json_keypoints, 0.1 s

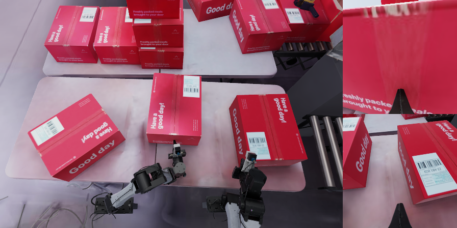R 182 -345 287, 82 -16 -55, -20 -98 -1, 0. L 339 -30 88, 99 15 0, 15 -99 -3, 0. Camera -17 0 1248, 42 -1 -91, -1 -100 1
{"right": {"points": [83.6, -326.3, 353.2, 183.8, -335.7, 287.1, 179.9, -355.3, 286.9]}, "left": {"points": [220.8, -48.9, 87.4, 340.9, -40.2, 87.4, 337.8, -20.4, 88.1]}}

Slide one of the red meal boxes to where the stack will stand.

{"right": {"points": [83.6, -326.3, 353.2, 183.8, -335.6, 287.1, 179.9, -355.2, 286.9]}, "left": {"points": [252.9, -45.3, 102.1, 372.8, -34.7, 105.6, 369.4, -15.0, 105.2]}}
